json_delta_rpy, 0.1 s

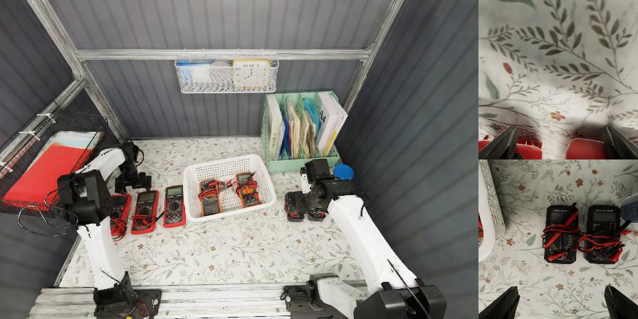R 263 -291 148, 32 -1 -95, 0 -100 1, 85. L 408 397 21, -12 14 -98, 24 -96 -17, 84. Camera -52 -58 798, 63 -1 -77, -2 -100 0

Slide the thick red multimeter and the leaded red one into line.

{"right": {"grip": 1.00}, "left": {"position": {"x": -2.4, "y": -0.5, "z": 0.2}, "grip": 0.98}}
